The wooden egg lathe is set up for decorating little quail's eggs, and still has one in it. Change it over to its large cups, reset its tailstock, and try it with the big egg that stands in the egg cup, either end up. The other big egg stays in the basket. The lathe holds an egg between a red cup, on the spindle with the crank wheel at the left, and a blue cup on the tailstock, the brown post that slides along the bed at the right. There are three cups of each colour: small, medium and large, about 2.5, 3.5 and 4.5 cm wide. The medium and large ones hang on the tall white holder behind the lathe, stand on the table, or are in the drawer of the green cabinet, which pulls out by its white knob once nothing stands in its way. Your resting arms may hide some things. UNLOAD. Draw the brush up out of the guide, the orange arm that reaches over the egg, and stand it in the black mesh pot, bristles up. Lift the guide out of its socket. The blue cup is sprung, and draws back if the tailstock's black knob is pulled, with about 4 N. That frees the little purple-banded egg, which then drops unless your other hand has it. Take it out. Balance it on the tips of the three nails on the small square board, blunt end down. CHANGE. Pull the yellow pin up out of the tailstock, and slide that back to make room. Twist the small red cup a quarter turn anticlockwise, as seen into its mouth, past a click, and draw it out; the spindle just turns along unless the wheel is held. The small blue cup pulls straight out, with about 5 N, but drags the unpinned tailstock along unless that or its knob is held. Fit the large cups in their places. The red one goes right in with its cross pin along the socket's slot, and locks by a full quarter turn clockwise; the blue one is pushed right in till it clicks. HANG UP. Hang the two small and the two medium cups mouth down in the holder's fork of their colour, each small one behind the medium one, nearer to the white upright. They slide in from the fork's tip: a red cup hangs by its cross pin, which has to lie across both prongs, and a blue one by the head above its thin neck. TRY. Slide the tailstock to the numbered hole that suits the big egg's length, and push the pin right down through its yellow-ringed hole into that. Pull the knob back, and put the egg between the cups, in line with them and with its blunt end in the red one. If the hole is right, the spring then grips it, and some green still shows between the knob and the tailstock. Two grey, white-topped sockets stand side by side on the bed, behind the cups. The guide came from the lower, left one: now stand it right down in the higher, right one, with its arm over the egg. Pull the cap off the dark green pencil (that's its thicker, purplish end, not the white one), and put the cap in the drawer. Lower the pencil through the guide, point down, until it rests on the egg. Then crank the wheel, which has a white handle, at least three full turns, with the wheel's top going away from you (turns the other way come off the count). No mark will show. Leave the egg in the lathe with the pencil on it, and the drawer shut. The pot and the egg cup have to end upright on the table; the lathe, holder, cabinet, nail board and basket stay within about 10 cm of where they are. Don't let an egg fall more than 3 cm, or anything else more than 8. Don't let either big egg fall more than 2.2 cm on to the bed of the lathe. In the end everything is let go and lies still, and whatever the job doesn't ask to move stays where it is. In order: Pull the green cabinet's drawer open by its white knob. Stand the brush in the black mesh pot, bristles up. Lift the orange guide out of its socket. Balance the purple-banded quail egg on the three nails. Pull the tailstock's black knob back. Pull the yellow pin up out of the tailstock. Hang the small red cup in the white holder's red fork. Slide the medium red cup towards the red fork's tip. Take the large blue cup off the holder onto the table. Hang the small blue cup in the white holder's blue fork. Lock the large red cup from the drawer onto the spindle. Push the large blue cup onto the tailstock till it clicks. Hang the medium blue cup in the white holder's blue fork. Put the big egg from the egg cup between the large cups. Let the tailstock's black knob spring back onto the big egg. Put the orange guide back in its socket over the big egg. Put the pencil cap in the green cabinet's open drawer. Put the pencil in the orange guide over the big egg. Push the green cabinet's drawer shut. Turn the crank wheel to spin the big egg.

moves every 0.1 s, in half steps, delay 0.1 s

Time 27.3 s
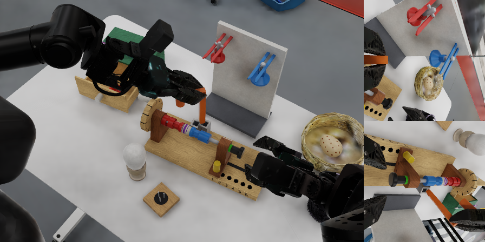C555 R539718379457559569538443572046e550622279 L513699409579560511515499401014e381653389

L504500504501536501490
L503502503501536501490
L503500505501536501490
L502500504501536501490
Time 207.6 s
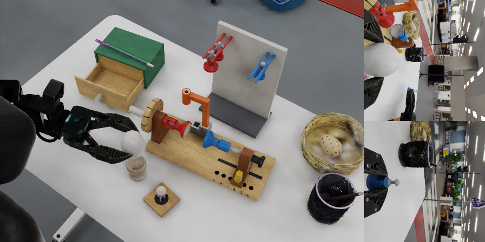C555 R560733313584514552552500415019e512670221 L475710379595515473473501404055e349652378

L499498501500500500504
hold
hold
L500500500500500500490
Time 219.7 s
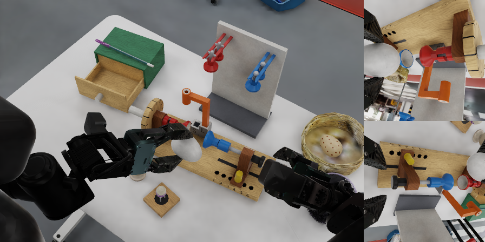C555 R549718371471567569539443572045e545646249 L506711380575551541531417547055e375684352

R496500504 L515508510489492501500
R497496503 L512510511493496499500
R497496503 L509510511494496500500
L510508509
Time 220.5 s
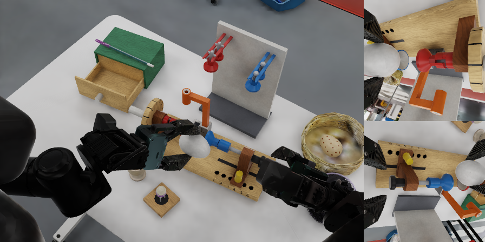C555 R549718372471567569539443572045e545647250 L509714384573554541529420553055e381686350

hold
hold
R496506507
R491512513
R488520519
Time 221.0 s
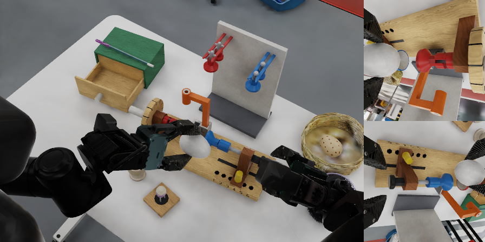C555 R548719373471567569539442572045e545648251 L510714383573554541529421553055e382686350

R489524522
R491522519
R492516515
R498510506
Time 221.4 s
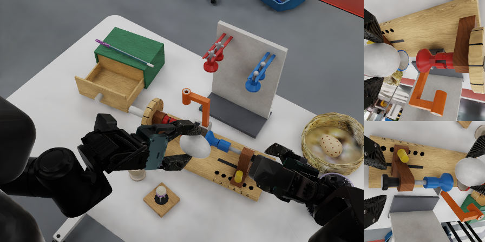C555 R546723377471567569539442572045e544650254 L510714383573554541529421553055e382686350

R500504503
R501502499499500501476
R500502500499500501476
R503502497499500501481
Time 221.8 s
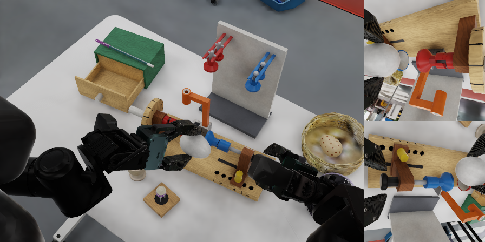C555 R546723377471567568539443572029e543651255 L510714383573554541529421553055e382686350

R505500497500500500492
R516500490500500500492
R525500487500500500492
R521500489
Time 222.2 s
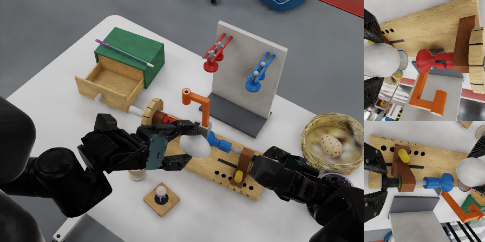C555 R548723376470566569538442572030e544651255 L510714383573554541529421553055e382686350

R521500489
R522500487
R525500487
R525500487
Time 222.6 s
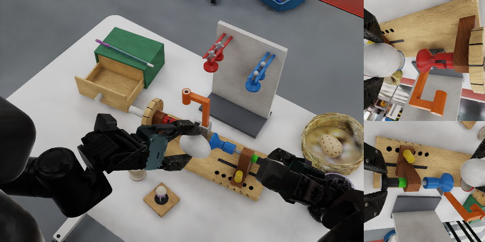C555 R550723375470566569538442572030e544651255 L510714383573554541529421553055e382686350

R519500490
R519500490
R521500489
R518500489
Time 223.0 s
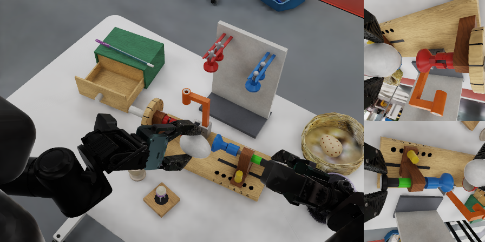C555 R552723374470566569538442572030e544650255 L510714383573554541529421553055e382686350

R515500492
R511500494
R511500494
R511500494
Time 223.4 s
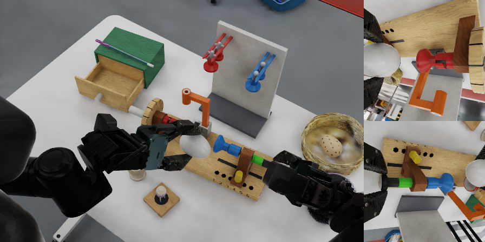C555 R552723374470566569538442572030e544650255 L510714383573554541529421553055e382686350

R510500495
R510500495
R510500495
R510500495
R512500492 L503504505
R515500492 L506508511499498499500
R515500492 L507512519
R515500492 L507512519500496500500
R514500493 L504512520
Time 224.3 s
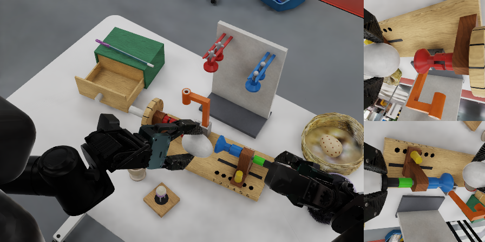C555 R553723373470566569538442572030e544650255 L511716386573554541528421554055e383686350

R512502495 L504506511
R511500494 L501506511
R511500494 L504506511
R511502494 L502508515500500497500
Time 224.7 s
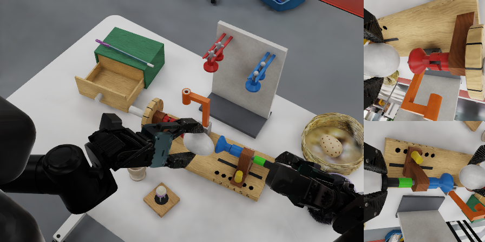C555 R553723373470566569538442572030e544650256 L512718388573554542527421554055e383686350

R511502494 L501504511
R511500494 L496508510
R511500494 L496512507
R511500494 L496508507
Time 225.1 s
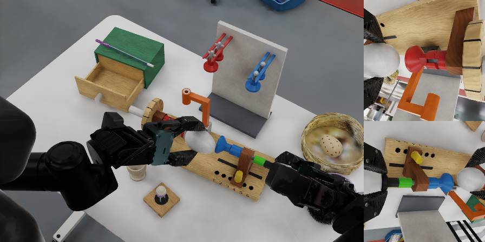C555 R553723373470566569538442572030e544650256 L513719389574553542527420554055e383686351

R511500494 L496504504e496496510
R511500494 L496504502e496496510
R511500494
R511500494
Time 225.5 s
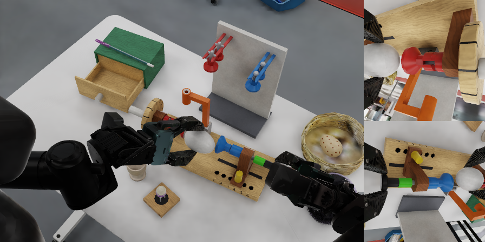C555 R553723373470566569538442572030e544650256 L513719390574553542527421554055e383685351

R511502494
R511500494
R511500494
R511500494
R511500494
R511500494 L500502506
R511500494 L502504510499500499500
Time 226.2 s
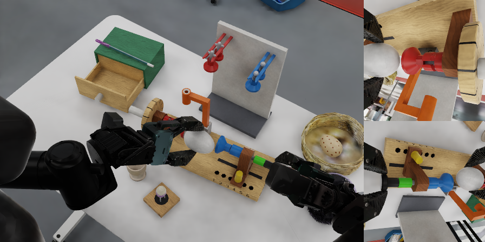C555 R553723373470566569538442572030e544650256 L512719390574553541527421555055e383685352

R511500494 L502508515
R511500494 L501512520
R511500494 L501512520
R511500494 L500512521500496503500
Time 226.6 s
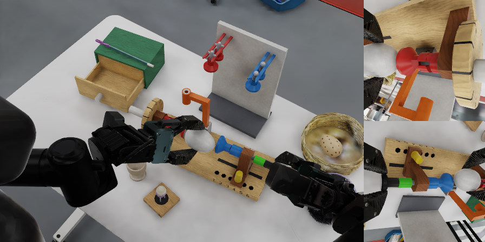C555 R553723373470566569538442572030e544650256 L513721392574553541526421555055e384685352

R511500494 L500510521503490505500
R511500494 L502508515505486510500
R511500494 L506508505505484512500
R511500494 L504506504507482514500
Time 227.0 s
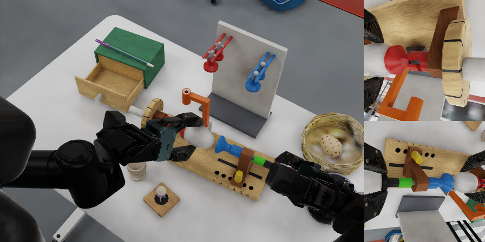C555 R553723373470566569538442572030e544650256 L512723397564557551526421555055e391685351

R511500494 L504504501507480514500
R511500494 L503504503508480515500
R511500494 L503502503508484512500e557488502
R511500494 L500502503506486511500e547488504
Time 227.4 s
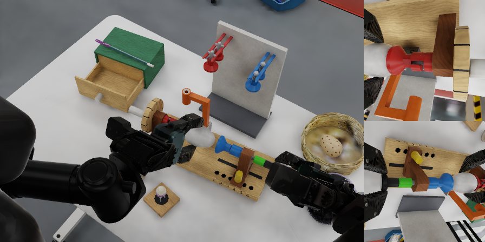C555 R553723373470566569538442572030e544650256 L511724397552560561526421555055e400685349

R508500497 L499500504503494505500
R504500498 L499498501
R496500502 L496500504
R490500505
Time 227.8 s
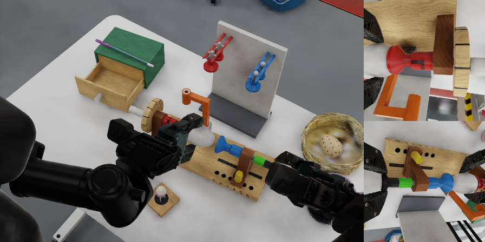C555 R552723374470567568538443572030e544650255 L511724398549560564526420554055e404684350

R493500505
R493500505
R490500505
R489500506
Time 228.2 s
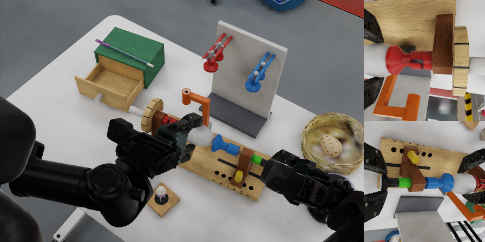C555 R551723375470567568538443573030e544650255 L511724398549560564526420555055e404684350

R493500505
R493500505
R490500505
R493500505
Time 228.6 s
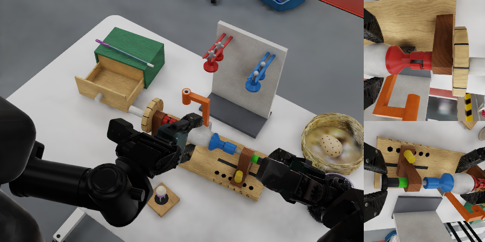C555 R549723376470567568538443573030e544650255 L511724398549560563526421555055e404684350

R497500503
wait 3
R499500501
R495500503
R495500503
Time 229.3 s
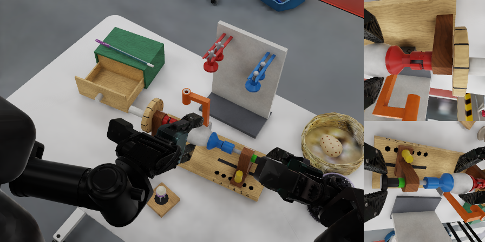C555 R548723376470567568538443572030e544650255 L511724398549560563526421555055e404684350

hold
R499500501500500500515
R499500501500500500515
R497502500500500500512
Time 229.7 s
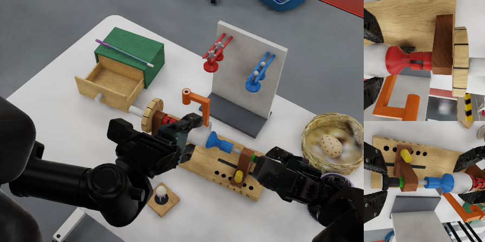C555 R548723376471567569539443572038e544651255 L511724398549560563526421555055e404684350

R497502500500500500505
hold
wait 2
R499496492
R505488486
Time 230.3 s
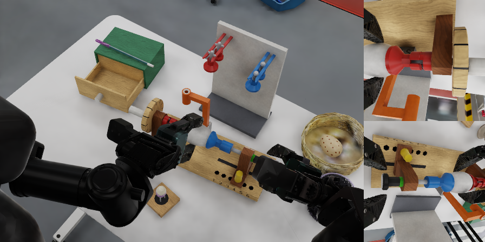C555 R548723376471566569538442572043e544649253 L511724398549560563526421555055e404684350

R515468471
R520452459
R522450460
R516458469
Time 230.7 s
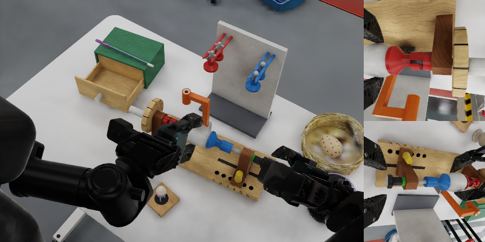C555 R550715370471566569539442572043e545646249 L511724398549560563526421555055e404684350

R509476484
R505492494
hold
hold
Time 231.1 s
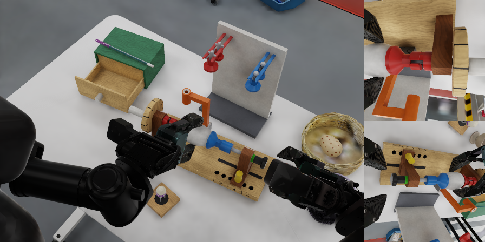C555 R551712368471566569538442572043e546643246 L511724398549560563526421555055e404684350

L501500499500500500517
L501500499500500500517
L500500500500500500514
L496502502501498501506
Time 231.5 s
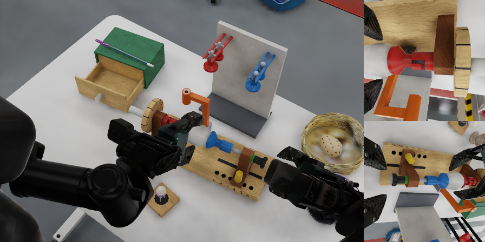C555 R551712368471567569539443572043e546643246 L511724398549560563526421555070e404684350

hold
hold
hold
hold
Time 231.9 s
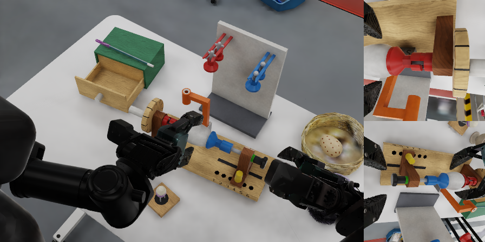C555 R551712368471567569539443572043e546643246 L511724398548560564526420555071e404684349

L500498500
hold
L494490492
L488484484
L478468470
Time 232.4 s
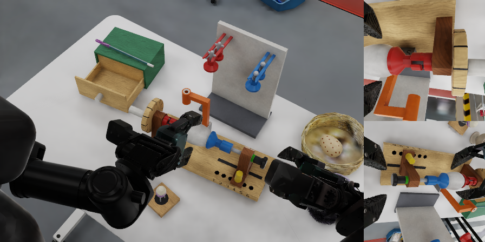C555 R551712368471567569539443572043e546643246 L509723396548560564526421555071e404684350

L471456461
L476450463506510500460e469506502
L481450470510516501460e459510498
L476472484514520502460
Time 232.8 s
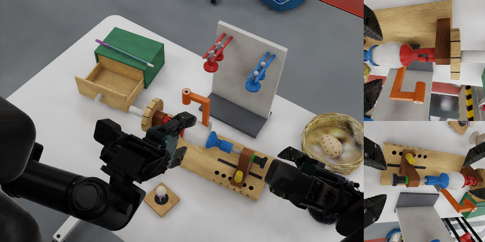C555 R551712368471567569539443572043e546643246 L504712390552557564530418548040e397684353

L487478494521526503478
L489486498522530506490
L493484499523530504500
L492482506526530504500e436482537
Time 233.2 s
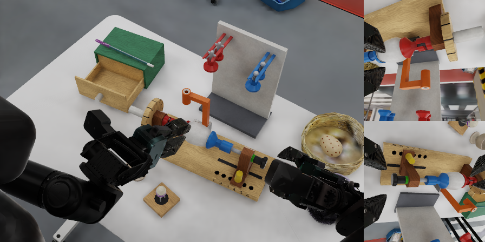C555 R551712368471567569539443572043e546643246 L503709390562549561539413530024e387682358

L493484502524532506500
L489486504523530504500
L490482505524530503500
L492484503524530506500
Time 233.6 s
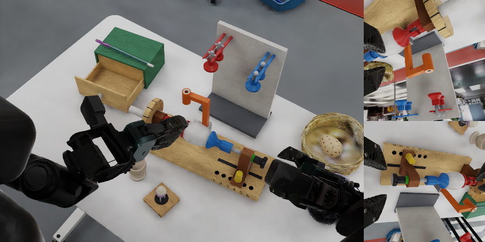C555 R551712368471567569539443572043e546643246 L501705390575540553546411501024e374675367

L492482506524530506500
L493482505526530504500
L490482505526530504500
L490484505524530506500
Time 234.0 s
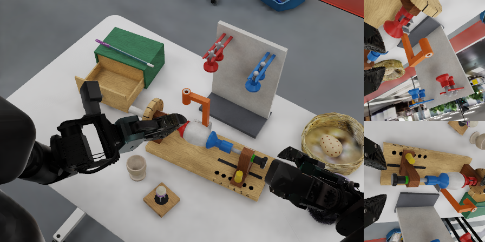C555 R551712368471567569539443572043e546643246 L500702390584534541546415475024e365666375

L492484509524530506500
L495486512526530504500
L495488514526530504500e470460519
L494492519524528506500
